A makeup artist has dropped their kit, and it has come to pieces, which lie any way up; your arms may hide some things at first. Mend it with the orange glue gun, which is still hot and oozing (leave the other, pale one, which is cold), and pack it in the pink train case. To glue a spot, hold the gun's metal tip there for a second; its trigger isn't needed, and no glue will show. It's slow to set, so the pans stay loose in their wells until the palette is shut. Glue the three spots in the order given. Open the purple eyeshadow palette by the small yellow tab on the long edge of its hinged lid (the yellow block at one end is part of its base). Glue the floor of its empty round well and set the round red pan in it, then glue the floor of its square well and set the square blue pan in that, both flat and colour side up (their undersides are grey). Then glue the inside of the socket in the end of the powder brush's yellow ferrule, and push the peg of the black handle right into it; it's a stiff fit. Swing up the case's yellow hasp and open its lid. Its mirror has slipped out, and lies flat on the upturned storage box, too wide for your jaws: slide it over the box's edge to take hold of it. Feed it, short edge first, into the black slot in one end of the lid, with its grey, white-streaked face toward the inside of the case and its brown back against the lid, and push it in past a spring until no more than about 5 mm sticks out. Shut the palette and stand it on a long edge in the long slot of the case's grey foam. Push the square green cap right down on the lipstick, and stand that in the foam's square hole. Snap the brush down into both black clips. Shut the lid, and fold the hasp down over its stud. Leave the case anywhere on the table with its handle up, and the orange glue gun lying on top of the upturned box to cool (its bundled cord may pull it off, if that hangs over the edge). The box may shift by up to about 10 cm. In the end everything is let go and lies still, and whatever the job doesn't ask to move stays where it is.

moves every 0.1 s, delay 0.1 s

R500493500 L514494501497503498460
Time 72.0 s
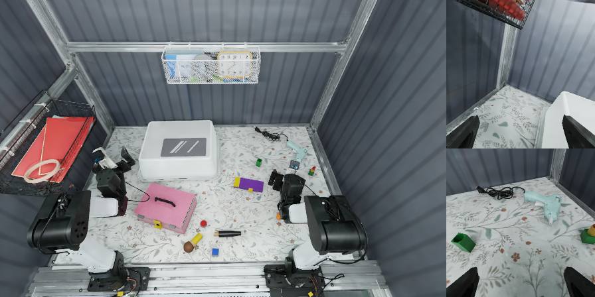C550 R571700381520538591596509475090 L388669388462496593591479536089

R500486500 L528489503494507497460
R500478500 L539483504491510496471
R500480502 L530485505493507496491
R491479504500497498460 L528491500490507496500
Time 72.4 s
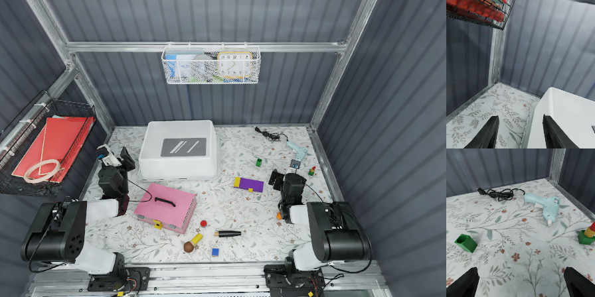C550 R571695380520536591596510475090 L397663389471499596593478528043

R483480505497495497460 L531500494486507496500
R476475505497493496460 L539497490484509496500
R482477505498494496472 L529492493489507497500
R478488502497493493480 L528496490488506497500
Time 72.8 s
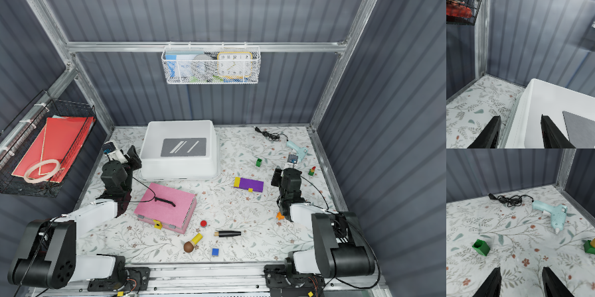C550 R565688382514536592598509482029 L408659386481509598595477521043

R470498500495491491494 L530505487485507498500
R459498501496487489500 L540504483484509498500
R457492502498487489500 L540499479485510498500
R459490501499487489500 L537499476484509498500
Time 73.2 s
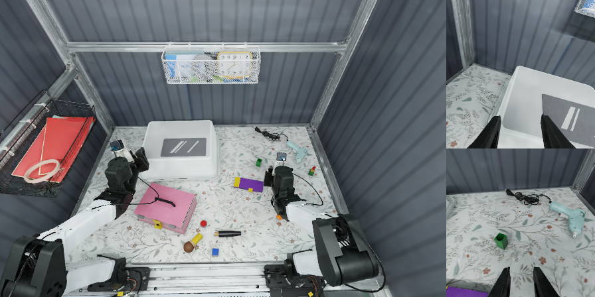C550 R553688382504539592600501495023 L420660382491521597597478514043

R459492500498487488500 L535503474484508499500
R460493497499488488500 L532505470483508500500
R460493496499488488500 L529506466483508502500
R460495494499488488500 L525505462483508502500
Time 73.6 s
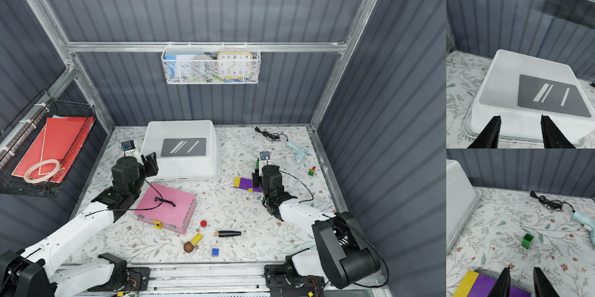C550 R538686380493540591599492512023 L433660374503535594597478505043

R475496497499492490500 L515502472488504502500
R475495496500492490500 L511502469488504503500
R472494493501491490500 L509503465488505504500
R462493490501488489500 L513500457487507504500
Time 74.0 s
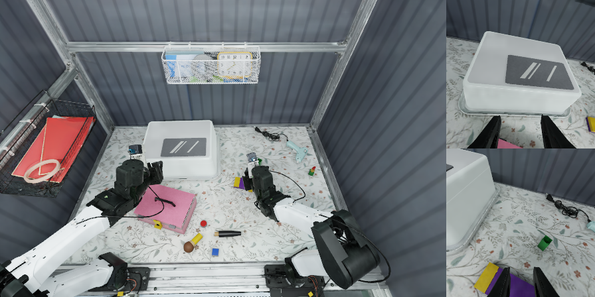C550 R528685378486542590596484523023 L439661365510546588598481499043

R472493494501491491500 L508496467491505503500
R474493493501492491500 L502499466490504504500
R473494490501491490500 L498503461489504506500
R463493485502488489500 L499504453488507507500
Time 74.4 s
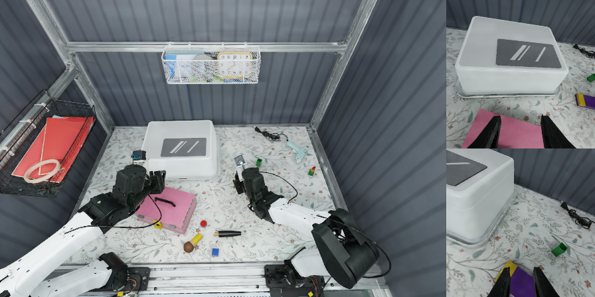C550 R518684374478543588591477534023 L443661354516555582598483492043

R473494490502492491500 L497500464491504506500
R475494489502492491500 L492507466491503507500
R474494487502491491500 L489516465490503508500
R466492482503488490500 L489522458490505508500
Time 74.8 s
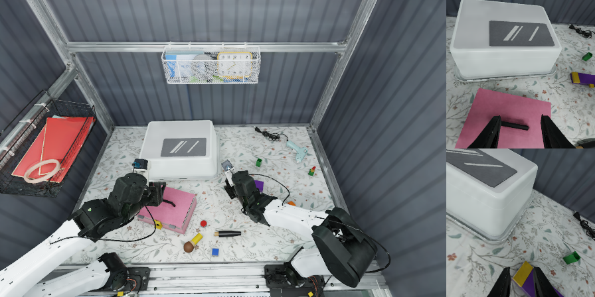C550 R508683369471544585584470545023 L445663343520562576598486485043

R475492488503492492500 L488517468493503507500
R477493486503492491500 L487528472493502508500
R476493483503491491500 L486537476493501509500
R468492477504488490500 L486546473492503509500
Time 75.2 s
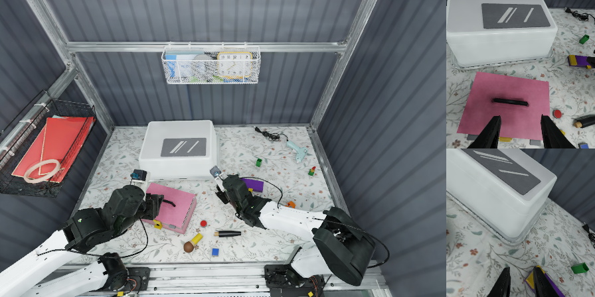C550 R499682363464545582576463554023 L444668334523566571597489479043

R476492484504491492500 L487533480494501507500
R478493484504492492500 L487530483496501506500
R478493481504492491500 L488532484497501505500
R471492474505489490500 L487542481496502507500
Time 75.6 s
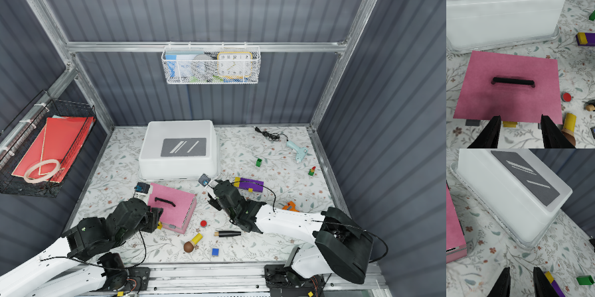C550 R490681356457545578566457562023 L441679328523571566597492475043

R479492482504492492500 L489531486497501506500
R482493482505492492500 L490528488498501505500
R481493478505491491500 L488530488498501505500
R475492471506489491500 L486540484498502506500
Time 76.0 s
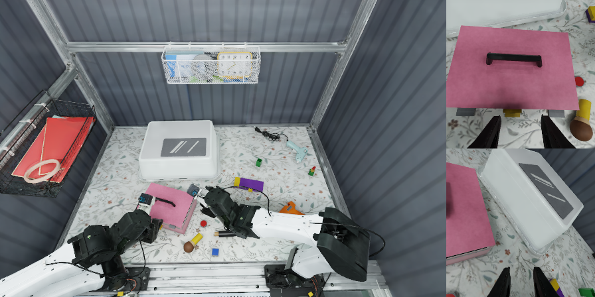C550 R483680348451546574555450567023 L439690323522575562596496472043

R480491478505491493500 L488529489498501505500
R483492479505492493500 L492514495500499503500
R483493476506491492500 L495502500
R480491471507489492500 L495500501
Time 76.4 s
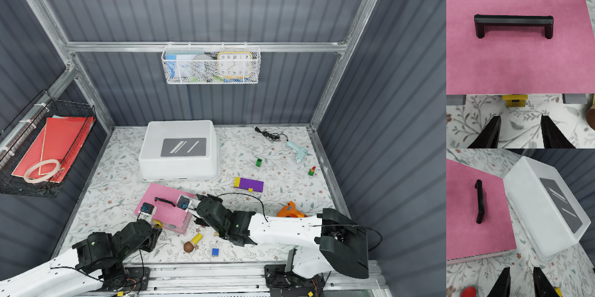C550 R475678337444547568541444572023 L438697320521577560595497470043

R483492477506491493500 L495500501
R488493482505494494500 L495500501
R491493486505495494500 L495500501
R491493484505495495500 L496501500
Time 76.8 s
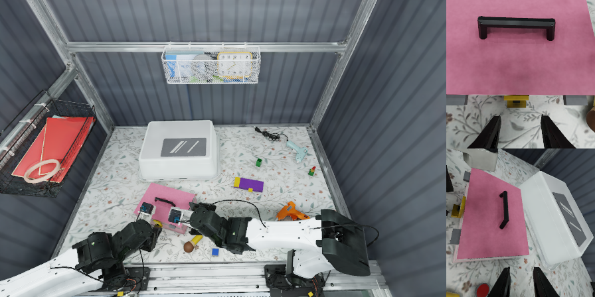C550 R471677331440547565532440573023 L437697320520576561596498471043

R492493486504495496500 L497502499
R493494489504496496500 L497502499
R494494492504497497500 L498502498
R494493493504498498500 L498502499
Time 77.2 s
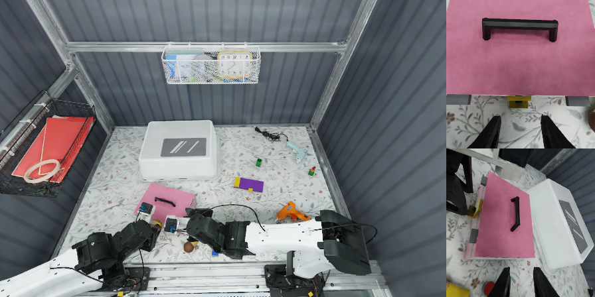C550 R469677326438548562525437573023 L437697320519576562596499472043

R494493493503498498500
R494493493503498498500
R494493494503498498500
R495494496503499498500
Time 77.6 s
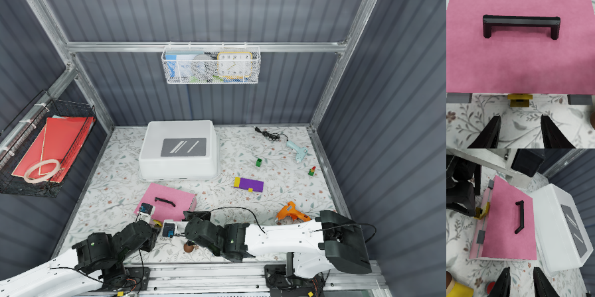C550 R468676324437548561522436573023 L436697320519576562596499472043

R496495499
R497494501
R498494501
R498494501
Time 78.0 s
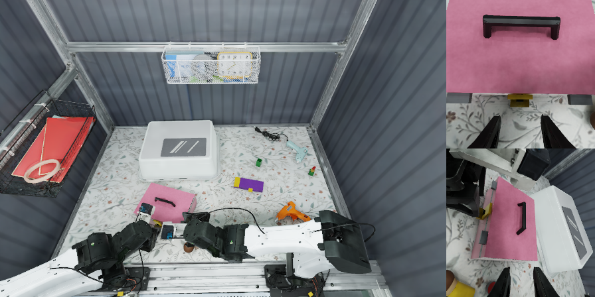C550 R467676323437548561521435573023 L436697320519576562596499472043

R498494501
R498495501
R499497500
hold
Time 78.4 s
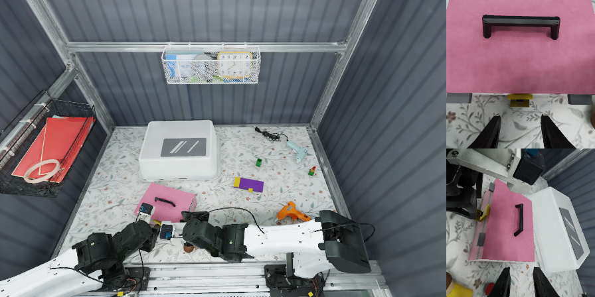C550 R467674323437547562521434572023 L436697320519576562596499471043

hold
hold
hold
hold
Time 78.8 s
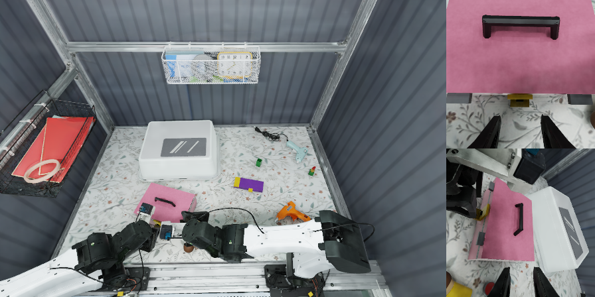C550 R467675323437547562521434572023 L437697320519576562596499471043

L501508503
L502515506499501501500
L503513505
L506510506
L508508507501502498500
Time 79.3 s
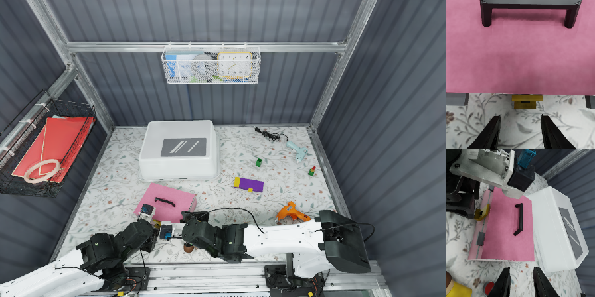C550 R467675323437547562521434572023 L436702321517578560596501471043

L507510508
L507508507
L508505507
L507503507502502498500
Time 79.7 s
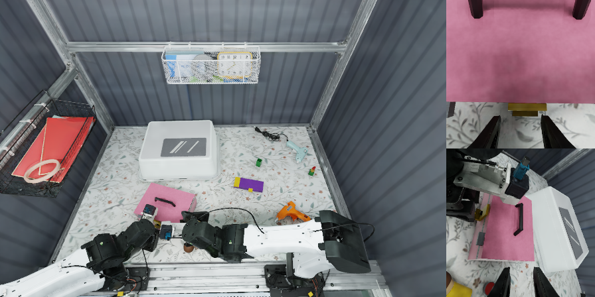C550 R467675323437547562521434572023 L436706322517578560596501471043

L506503506
L506503505
L506503505
L505503505
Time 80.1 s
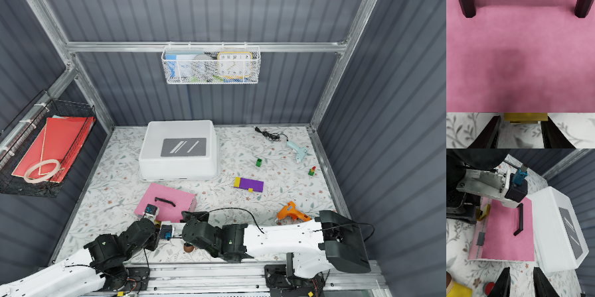C550 R467675323437547562521434572023 L437708323518578560595501470043

L504502504
L504500503
L504499503
L504498503
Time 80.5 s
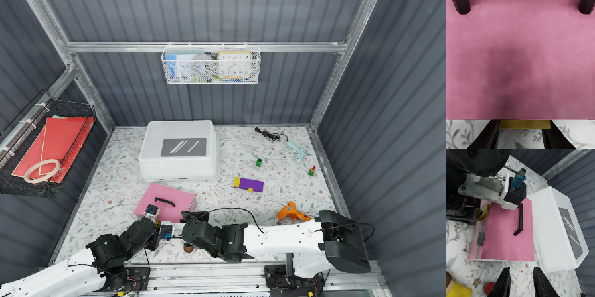C550 R467675323437547562521434572023 L437709324518578560595501470043

L504499502
L503499502
L503499501
L502499501
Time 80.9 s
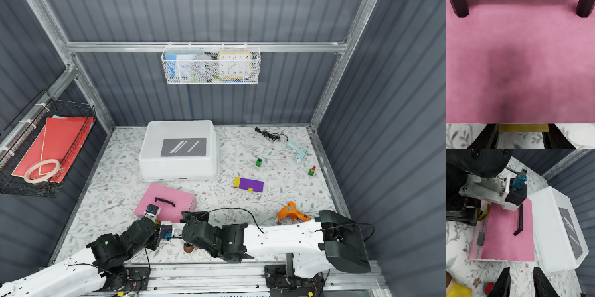C550 R467675323437547562521434572023 L437709324518577561595501470043

hold
hold
hold
hold
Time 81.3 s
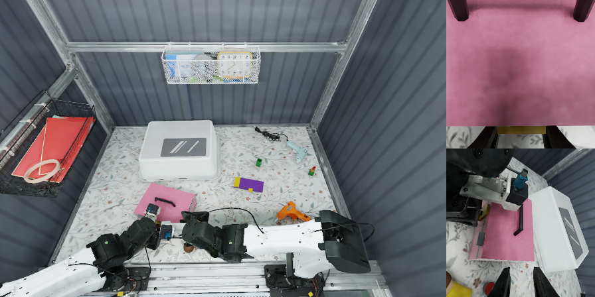C550 R467675323437547562521434572023 L438708324519577561595500470043

L500500499500500500494
L500500500500500500494
L500500500500499500488
L499500500500499500488
L500500500500500500488
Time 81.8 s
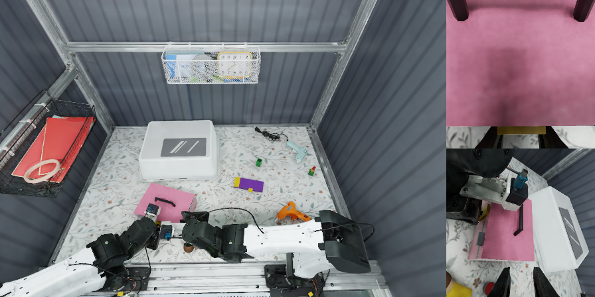C550 R467675323437547562521434572023 L437709324519577561595500470028

L500499500500499500488
L500499500500499500494
L500499500500499500494
L500499500500499500494
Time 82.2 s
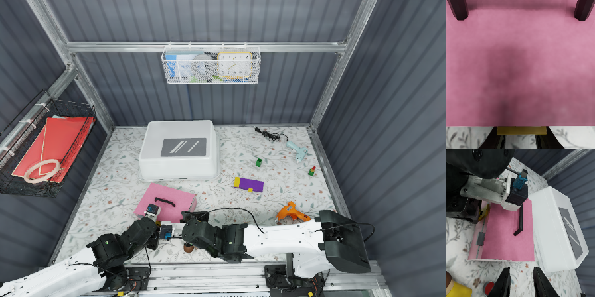C550 R467675323437547562521434572023 L437709324519577561595500470028

L500499500500500500504
hold
hold
L499499499495500501500
L499499497491500503500
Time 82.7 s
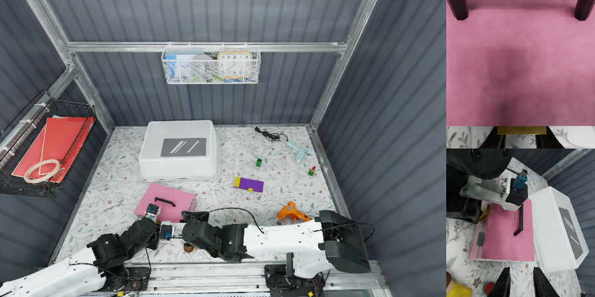C550 R467675323437547562521434572023 L438709324518577561596500470028

L499498495486500504500
L498498494485501504500
L498498493484501504500
L497498492484502504500
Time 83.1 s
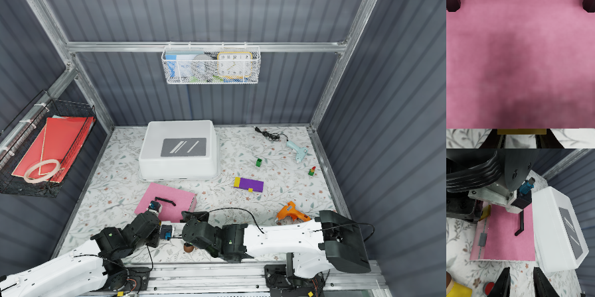C550 R467675323437547562521434572023 L437708323514586549596500472028

L498497492484502504500
L498497491484502504500
L498497491484502504500
L497497491484502504500
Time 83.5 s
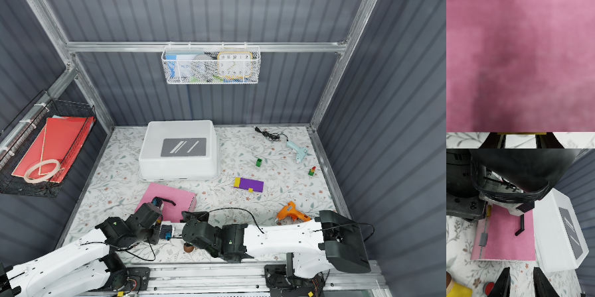C550 R467675323437547562521434572023 L437707322510593535596500472028

L497497493488502503500
L498498494493502502500
L497500494496502501515
L498500495497502501515
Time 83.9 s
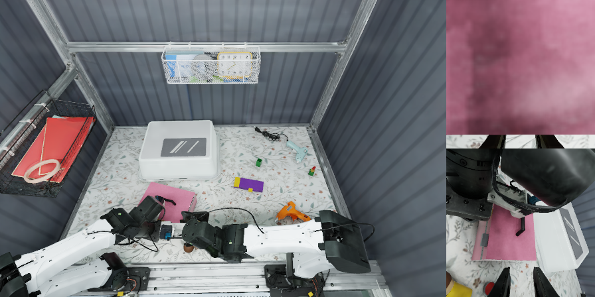C550 R467675323437547562521434572023 L437707322508596528596500472036

L498500495497502501511
L499499496498502500500
L500498498
L500498499
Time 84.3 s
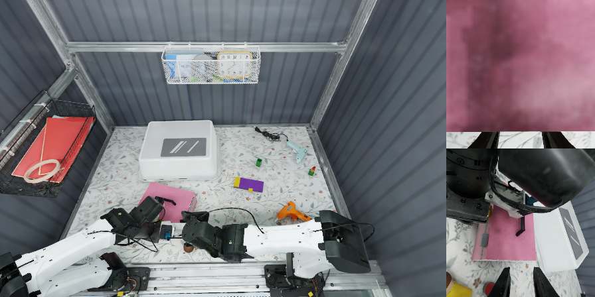C550 R467675323437547562521434572023 L436708320507596525596501471042

L499488496
L498477492
L497470488
L495469484
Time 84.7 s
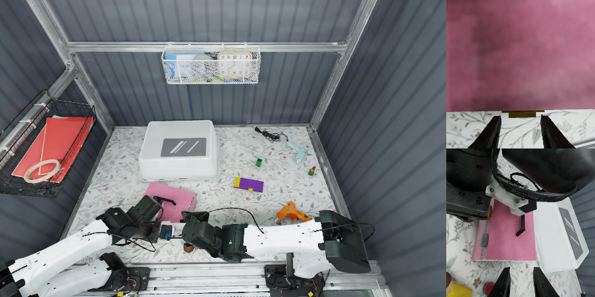C550 R467675323437547562521434572023 L436701320510596527595499470042

L494482485498499502500
L493494489497499503500
L494501494497498503500
L496502497499498502500
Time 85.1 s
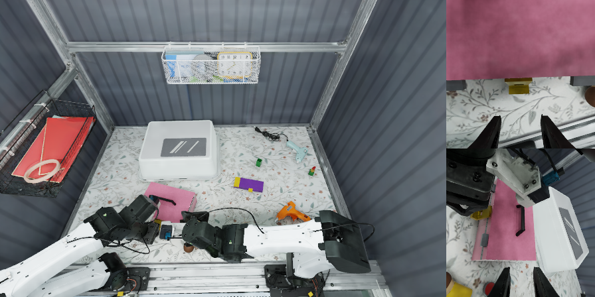C550 R467675323437547562521434572023 L435696316509596526595499469042

L498501499
hold
hold
hold
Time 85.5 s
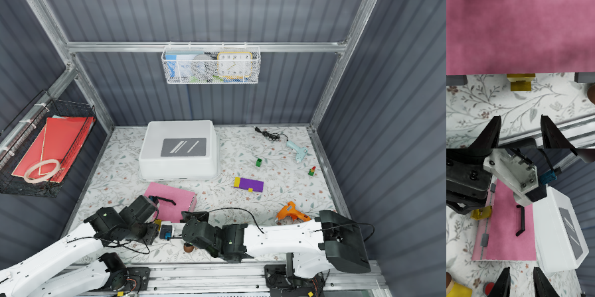C550 R467675323437547562521434572023 L435697316509596525596499471042

L503491511502498501494
L506481522503496500494
L510471532505495499488
L507477527504495499488
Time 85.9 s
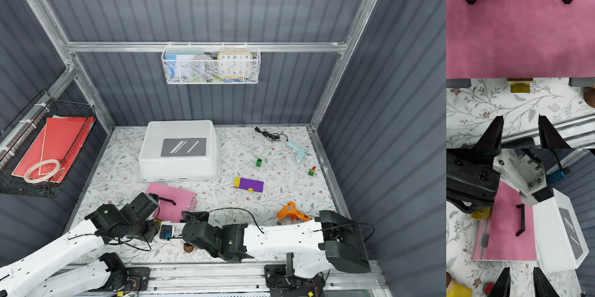C550 R467675323437547562521434572023 L437692320508596526596500474033

L505478528505496499488
L504476530505495499488
L505472537506494499488
L503479528505496500490
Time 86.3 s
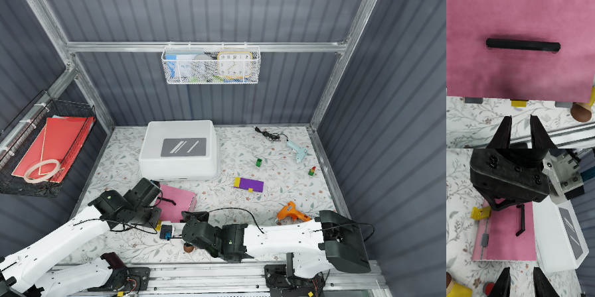C550 R467675323437547562521434572023 L440685329507595530598499480014

L501481529505497500492
L500482533505496500494
L501477542506495500495
L501482533505496500500
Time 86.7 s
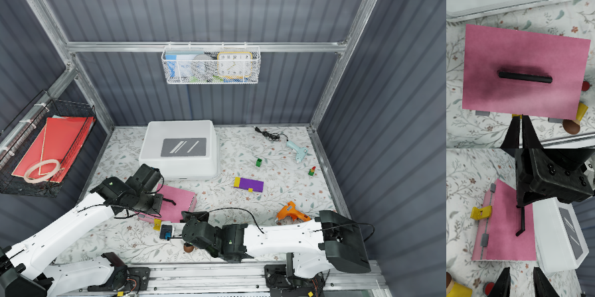C550 R467675323437547562521434572023 L440679338506594534599499486000

L500484534506496500500
L499486538506496499500
L499484546507494499504
L499487538507496499500
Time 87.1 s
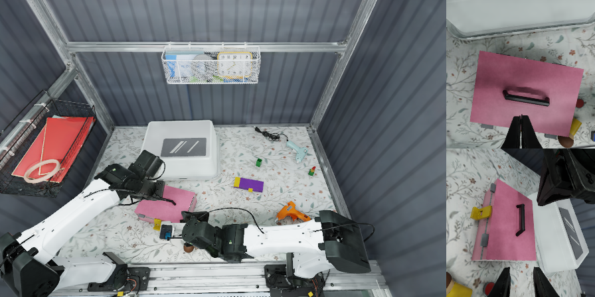C550 R467675323437547562521434572023 L441675348504593537600499492000

L498488539507496500500
L496490542507496500500
L494489551508494500500
L495492541507496500500
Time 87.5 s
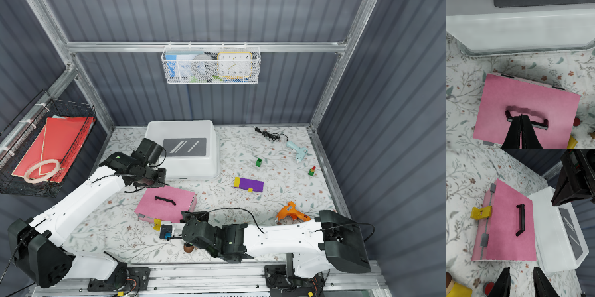C550 R467675323437547562521434572023 L440672360502591541600499497000

L493492541508496500500
L491492543508496500500
L489491551509494500500
L491493542508496500500
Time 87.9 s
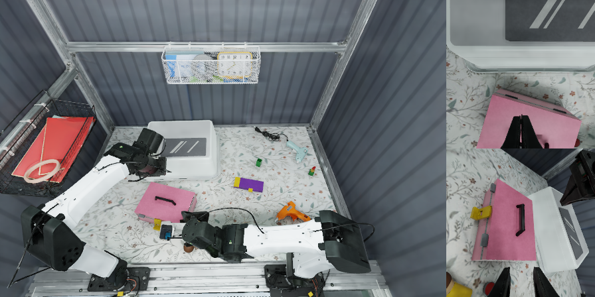C550 R467675323437547562521434572023 L438671371499589545600499503000

L490495541508496501500
L487495543508495501500
L483494551509494501500
L485496541507495501500
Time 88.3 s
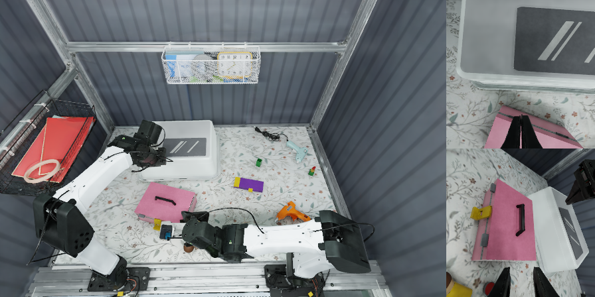C550 R467675323437547562521434572023 L435671382496587549600499509000

R492505507 L483497540507496501500
R485508513 L482497541508496501500
R478512519 L478497548509495502500
R484508517 L482498539507496502500
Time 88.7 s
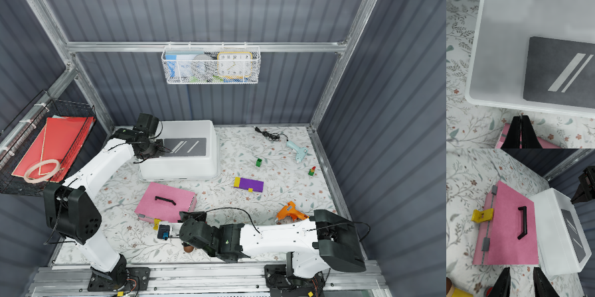C550 R463677325437548561521434573023 L430672393493585552599499515000

R484506518 L480499539507496502500
R483506519501498501500 L478499540508495502500
R481509522 L474499544508494502500
R486509519 L477500537507495502500
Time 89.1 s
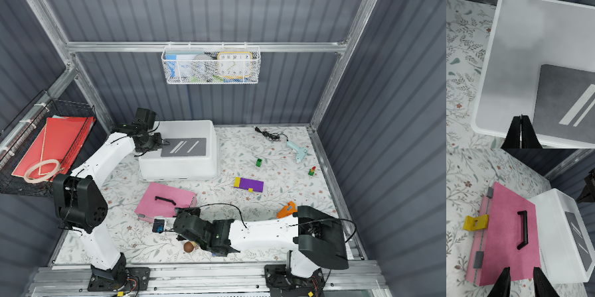C550 R458681332438548561522435573023 L424673404488583555598500522000

R488508515 L479501532507496502500
R489505514502498500500 L481500527506497502500
R490505514 L481499527506497502500
R492506514 L482499526506498502500
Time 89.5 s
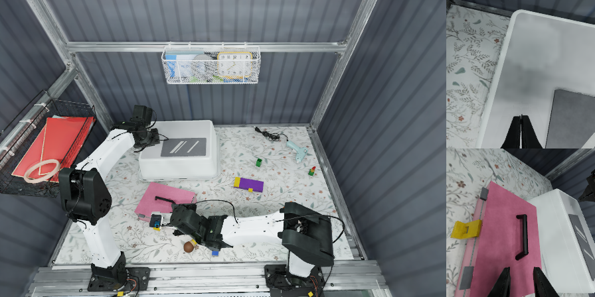C550 R455683335437548561522435573023 L420674409486582556597500525000

R494506512 L484499522505498502500
R495504511 L486499519505499502500
R496504510 L487498519505499502500
R497504509 L488499518505499501500
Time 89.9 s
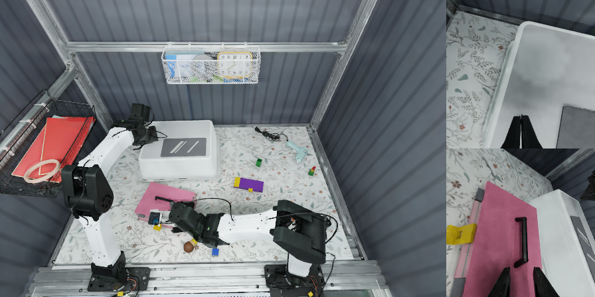C550 R453684337436547561521435573023 L417675413484581557596500527000

R497504509502499499500 L488499518505498501500
R497505509 L488500517504498501500
R498504508 L489499515504499502500
R499503507 L491498513504499501500
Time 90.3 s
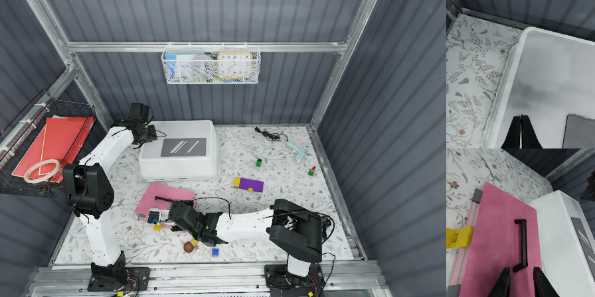C550 R452685338436547561521435573023 L416675415483580558596500528000

R500502506 L492498511503499501500
R500502506 L493498510503500501500
R501502505 L493498510503500501500
R501502502 L493500509
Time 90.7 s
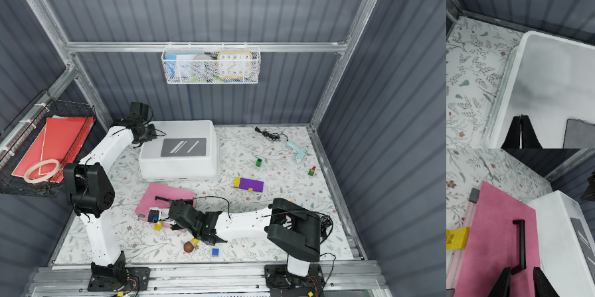C550 R452686339436547561521434572023 L415675416483579559596500528000

L494500508
L496499506
L499498503
L500498502
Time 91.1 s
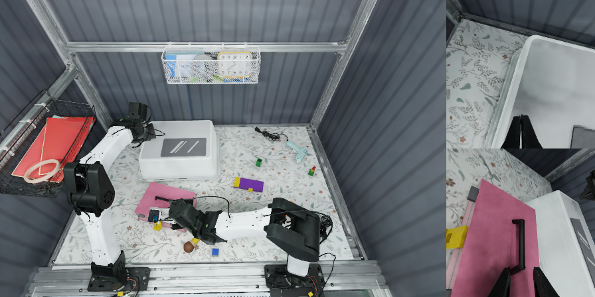C550 R452686340436547561520434572023 L413675418482578560596500529000

hold
hold
hold
hold
